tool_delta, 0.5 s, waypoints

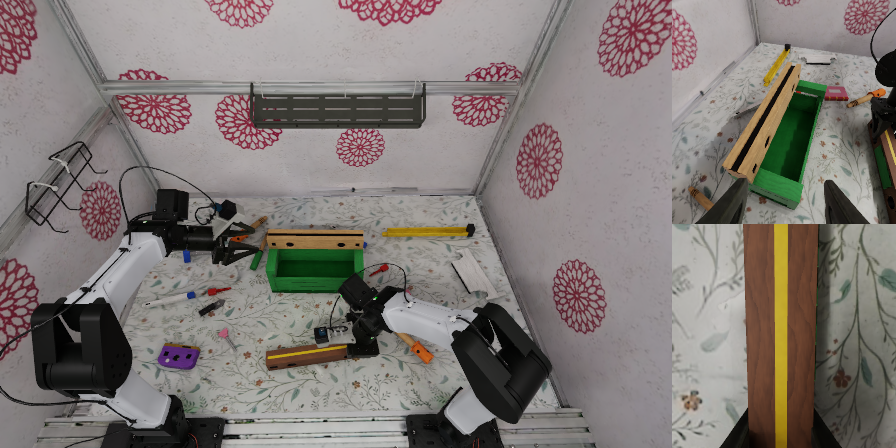R 27 845 299, -33 94 -5, -14 1 99, 34. L -209 645 487, 87 42 27, 29 1 -96, 57. Camera 881, -1 77 64, 100 1 0

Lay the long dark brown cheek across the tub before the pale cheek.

R529537437499501500466 L500500500499500500501
